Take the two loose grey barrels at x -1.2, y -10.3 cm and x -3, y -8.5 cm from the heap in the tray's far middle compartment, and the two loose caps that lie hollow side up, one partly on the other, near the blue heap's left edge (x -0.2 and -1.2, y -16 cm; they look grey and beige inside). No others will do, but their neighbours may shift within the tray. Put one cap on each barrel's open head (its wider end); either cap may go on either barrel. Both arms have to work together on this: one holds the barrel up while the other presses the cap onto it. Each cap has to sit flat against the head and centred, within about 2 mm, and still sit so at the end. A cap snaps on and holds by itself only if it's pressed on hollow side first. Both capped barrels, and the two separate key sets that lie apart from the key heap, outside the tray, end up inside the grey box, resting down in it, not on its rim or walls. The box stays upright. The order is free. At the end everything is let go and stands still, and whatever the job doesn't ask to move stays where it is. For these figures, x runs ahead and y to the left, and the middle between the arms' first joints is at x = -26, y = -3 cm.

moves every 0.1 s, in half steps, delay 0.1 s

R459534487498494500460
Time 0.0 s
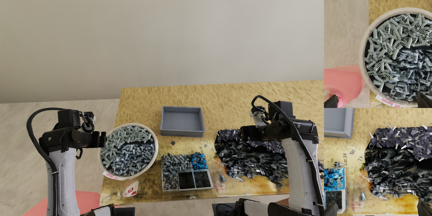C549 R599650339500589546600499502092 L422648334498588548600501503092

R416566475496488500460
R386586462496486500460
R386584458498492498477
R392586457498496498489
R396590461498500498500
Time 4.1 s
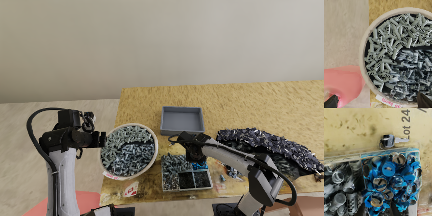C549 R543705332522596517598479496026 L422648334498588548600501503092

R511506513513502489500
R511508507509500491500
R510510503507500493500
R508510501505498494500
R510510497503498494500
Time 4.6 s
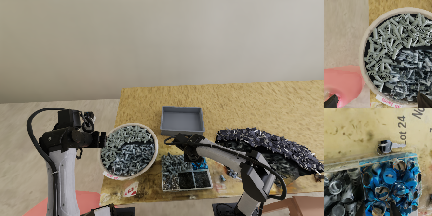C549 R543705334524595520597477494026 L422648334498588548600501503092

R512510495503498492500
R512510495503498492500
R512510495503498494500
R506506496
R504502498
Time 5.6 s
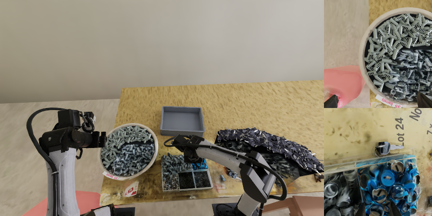C549 R544706334526594523597475494026 L422648334498588548600501503092

R502502498
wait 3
R499502494
R497502490
R499502492
R497502494
R497502494
R497502494
R497502494
R497502494
R497502494
R497502494
R497502494
R498502496
R498502496
R498502496
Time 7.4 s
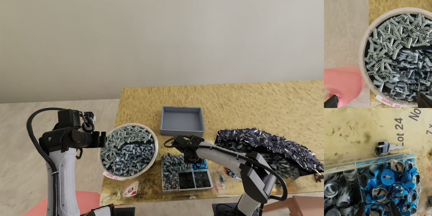C549 R544706333526594523597475494026 L422648334498588548600501503092

hold
R499502494
R499502492
R499502494
R500502496
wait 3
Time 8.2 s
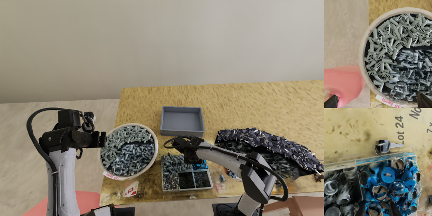C549 R544706333526594523597475494026 L422648334498588548600501503092

hold
hold
R496492498
R494482499
R488474497
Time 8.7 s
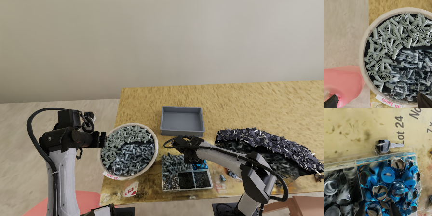C549 R544706332527594522596474494026 L422648334498588548600501503092

R480466504
R474464522510500505500
R474466530512500505500
R480474530512500503500
R482476530512500503500
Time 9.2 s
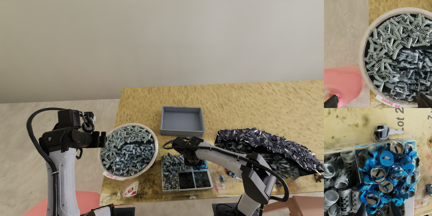C549 R544704328527595516596473495026 L422648334498588548600501503092

R482478530512500503500
R483478532514498503500
R488482525512498501500
R498488518510498497500
R501492512506498497500
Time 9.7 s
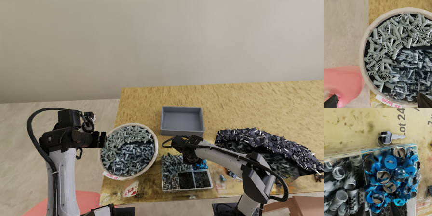C549 R542702331526595520597475494026 L422648334498588548600501503092

R501496508
R500498504
hold
hold
hold
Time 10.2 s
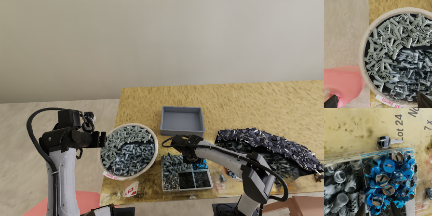C549 R542702332526594522596474494026 L422648334498588548600501503092

R500500496508520503500
R499500490517540509500
R501504488521552510500
R505508486521556510500
R511508487515542507500
R511506491508528505500
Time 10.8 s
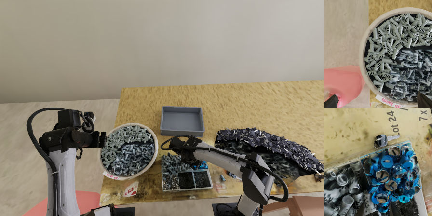C549 R541702330528593525593480470026 L422648334498588548600501503092

R511504493504516504500
R511504493502510502500
R511504493502506500500
R511506493
R508500495
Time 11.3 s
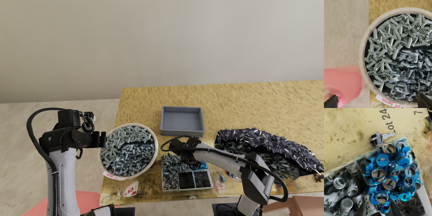C549 R542703330529592524591480464026 L422648334498588548600501503092

R504496498
R502494500
R500494500
hold
hold
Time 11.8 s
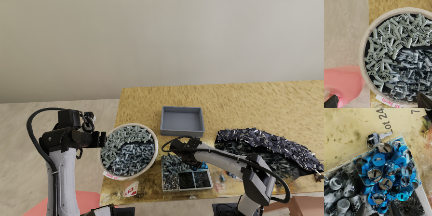C549 R542703330529592525591481463026 L422648334498588548600501503092

hold
R502508500495500490500
R502514500492500481500
R500516502492502481500
R495522506495502486500
R497520506497502492500
R499518506
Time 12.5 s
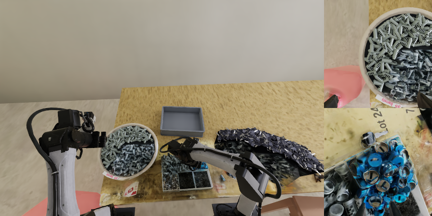C549 R543705329536591522589473463026 L422648334498588548600501503092

R498520504
R500520502
R502520500
R504520500496500494500
R504520500496500494500
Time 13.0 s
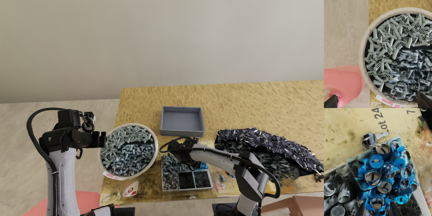C549 R543705330536591523589474463026 L422648334498588548600501503092

R504520500496500494500
R504518498496500494500
R504516498496500494500
R502510500
R502504500
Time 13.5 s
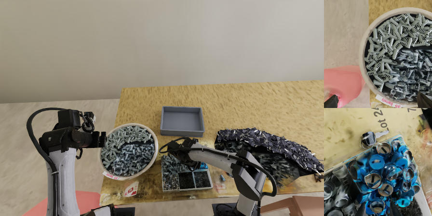C549 R543707329538590521588471463026 L422648334498588548600501503092

hold
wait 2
R500500502500500500495
R500500502500500502495
R500500500500500500494
R500500500500500500494
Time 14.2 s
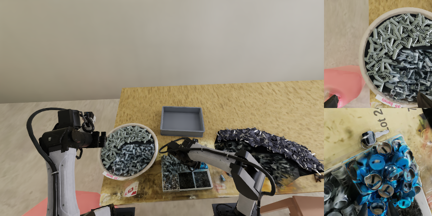C549 R543707329538590521588471463020 L422648334498588548600501503092

R500500500500500500494
R500500500500500500494
R498500500500500502494
R498500500500500502495
R498500500500500500507
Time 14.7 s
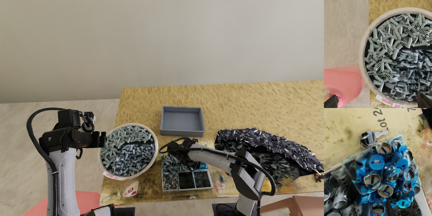C549 R543707329538590521588471463016 L422648334498588548600501503092

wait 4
R498494500
R496488500
R494482501
R490478503
R488480503
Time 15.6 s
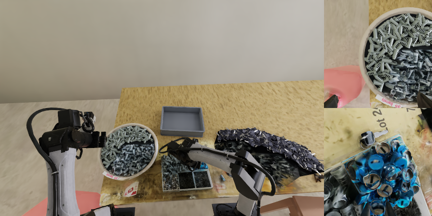C549 R543706329539590521588470463016 L422648334498588548600501503092

R490486503
R492490501
R492490501
R492490501
R492490501
R494492501
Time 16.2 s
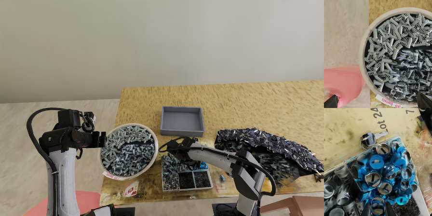C549 R543705330538590521588471463016 L422648334498588548600501503092

R496496498
hold
hold
hold
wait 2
R492478501 L548514520517516487460
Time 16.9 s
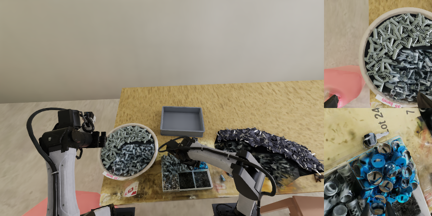C549 R542704330538590521588472463016 L422648334498588548600501503092

R486456501 L594530540534534475460
R475450514496504520500 L636540545543550462460
R472458526491510539500 L656540537544558454474
R475468536483512560500 L664538534540564450485
R476466548478514576500 L665542532534568451500
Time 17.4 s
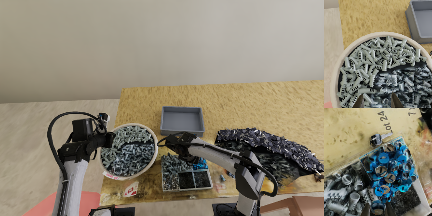C549 R538698333528595516589481459016 L442656347527566570596489474028

R470460551481508588500 L665542530532574453500
R462454545484500594500 L665544526528576453500
R457454540490490595500 L662550522524580458500
R459458532494484593500 L660556518521584460500
R460462526500478590500 L658558515519586464500
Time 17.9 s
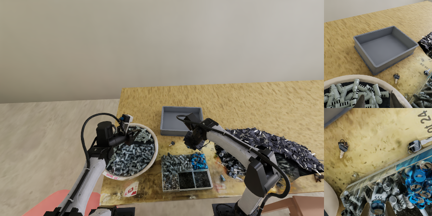C549 R534692349474596513582529450016 L473663360572531562569485429028

R462460525506474590500 L653556511517588468500
R462456525515470587500 L649556507516590473500
R464452523521466586500 L643542510520592474500
R466448519527462582500 L627518509520572480500
R469448519529460578500 L612512498513550487500
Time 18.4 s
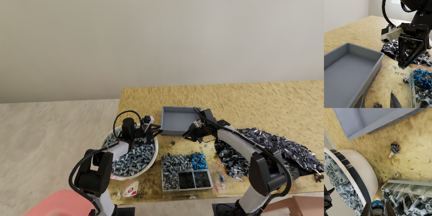C549 R527686363427565520558575467016 L502678368597510521522490403028

R471458519532458572500 L598508494507530493500
R475474518532456566500 L590508500504516496500
R488494495516466545500 L558502503502508496500
R500504474498476524500 L531494509
R505504469493484513500 L511488513
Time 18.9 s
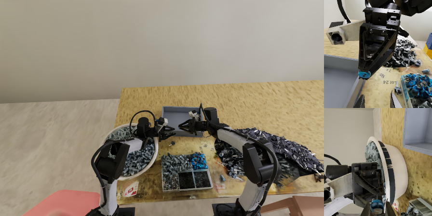C549 R522679370406531516530595495016 L517682365599507507508491401028

R506500479497490508500 L507484515
R509504485497492506500 L505486514
R509504487499494506500 L505486514
R509504491 L503492508
R505504494 L502496504
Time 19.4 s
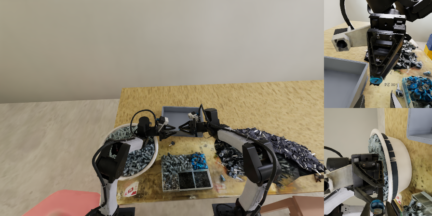C549 R523679368405527511527596495016 L518680367599506508509492401028

R502502498
hold
hold
hold
hold
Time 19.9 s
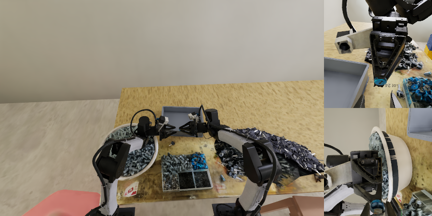C549 R523679368404527511526596495016 L518680367599506508509492401028

L508498499502504500500
L516498499504508500500
L520498496504510500500
L523502488502514502500
L523502486500512502500
L523498486504510500500
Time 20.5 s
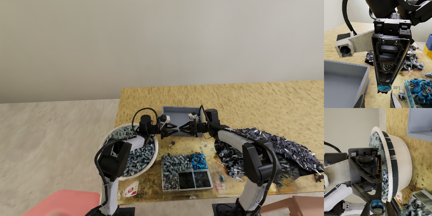C549 R523679368404527511526596495016 L521680368600506506506493400028

L519496486504508500500
L513500487502506500500
L511500487502506500500
L509500489
L507500489
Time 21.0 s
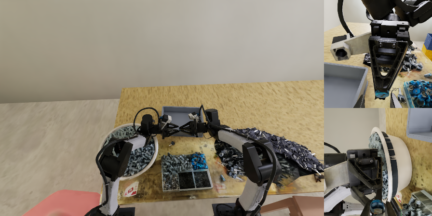C549 R523679368404527511526596495016 L523679368600506504504494400028

L507500489
L507500489
L507500489
L505500492
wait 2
L496502502
L496502502
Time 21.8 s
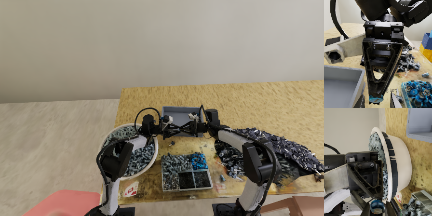C549 R523679368404527511526596495016 L524679366600505502502495400028

L496502502
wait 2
L500500500500500500495
L500500500498500500495
L500500500500500500493
L500500500500500500493
L500500500500500500493
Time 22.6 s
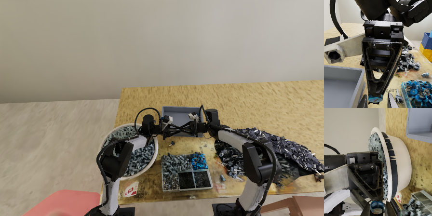C549 R523679368404527511526596495016 L524679367600505502503495400019

L500500498498500500493
L500500498500500500493
L500500498500500500495
L500500498498500500495
L500500498498500500506
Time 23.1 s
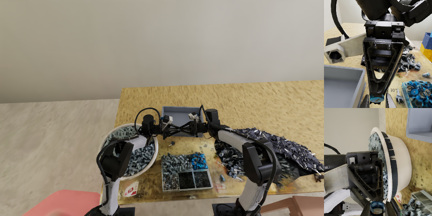C549 R523679368404527511526596495016 L524679367600505502503495400017

hold
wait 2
R500498500500500498514
R500500500500500498509
hold
R500494502
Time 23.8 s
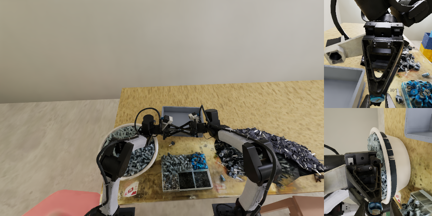C549 R523680368405528512527596495026 L524679366600505502502494400016

R500494500
R500494500
R498492500
R518488500 L468506499
R538484501 L435514496
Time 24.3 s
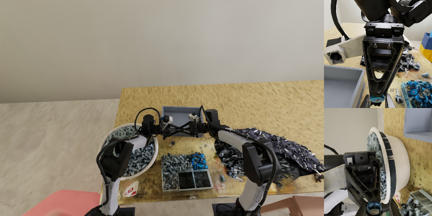C549 R524681367405529511529595492026 L522681366600506502502493400016

R536492475503500486495 L429508492480486504500
R524494452508498471495 L435488492464470505500
R506496427520494452500 L457462490454460504500
R493498420531490441500 L468452497450450502500
R489510417536484433500 L470460505444444503500
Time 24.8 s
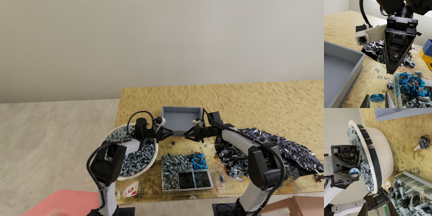C549 R528685355414550506549586485021 L512681364598512515518469407016

R495526418536482427500 L470472507440440501500
R501536422537478421500 L472474506442438499500
R505540423539476416500 L474474504444436499500
R510538425545472416500 L472472506448434496500
R512532431549468416500 L469472509451432496500
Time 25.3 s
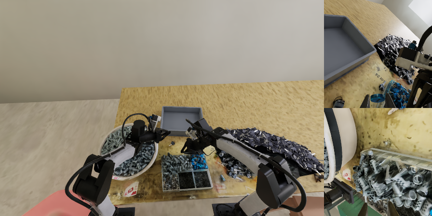C549 R525693333449586501585551512021 L508676362587527541548437439016

R514530435553464417500 L473480510468450497500
R515532441555462417500 L479488512484466497500
R514538479545476442500 L485496511494480499500
R513550513533490465500 L492498505498488500500
R518546527520502480500 L496496500500494500500
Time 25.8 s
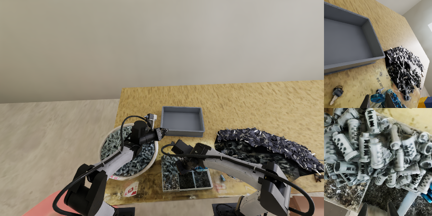C549 R523702321487597518590504543021 L504675364578533553558429460016

R523536512509504485500 L498496498
R518518504505502492500 L498494498
R512510501504502496500 L498496496
R512512499
R512512499
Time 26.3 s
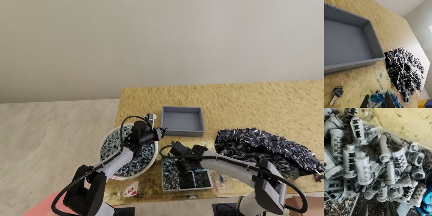C549 R525704322491597520591500542021 L504674364577533554558429460016

R508506499
R504502500
hold
hold
hold
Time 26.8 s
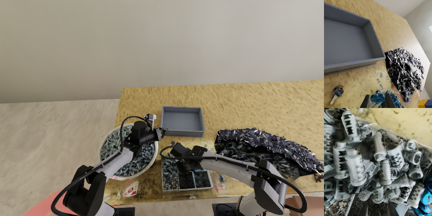C549 R526705322492598521591498542021 L504674364577533554558429460016

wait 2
R496506504
R495512506
R497516508
R501520508
R501524510
